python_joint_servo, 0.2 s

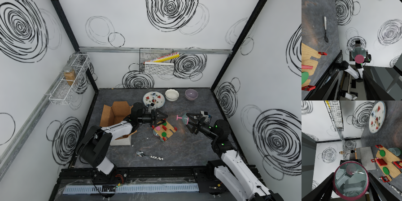R joints 6 40 21 14 -43 92, 250 -155 249, 64 76 -8, -11 -1 -99, 70. L joints -32 90 46 31 56 -80, 264 -26 226, 2 -99 -11, 3 -11 99, 53. Camera -138 82 884, 64 -3 -77, -2 -100 2
right.servo_j([0.109, 0.703, 0.364, 0.250, -0.745, 1.604])
right.gripper.move(0.070)
left.servo_j([-0.558, 1.569, 0.805, 0.542, 0.979, -1.403])
left.gripper.move(0.053)

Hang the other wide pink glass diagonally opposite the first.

right.servo_j([0.119, 0.707, 0.370, 0.306, -0.736, 1.631])
right.gripper.move(0.065)
left.servo_j([-0.559, 1.552, 0.782, 0.747, 0.979, -1.548])
left.gripper.move(0.054)
